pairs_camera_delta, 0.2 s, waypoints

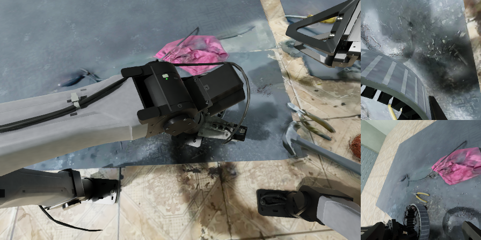R 221 -153 303, -71 -36 60, 66 -8 74, 92. L 44 16 434, 25 17 95, -25 96 -10, 17. Camera 539, -3 -34 -94

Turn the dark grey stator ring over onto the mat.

R: position x=-1 y=+35 z=+32 rotation rx=-13.9 ry=-2.3 rz=+1.4 grip=+1 | L: position x=-26 y=+12 z=+30 rotation rx=+1.3 ry=-15.4 rz=+0.2 grip=-17
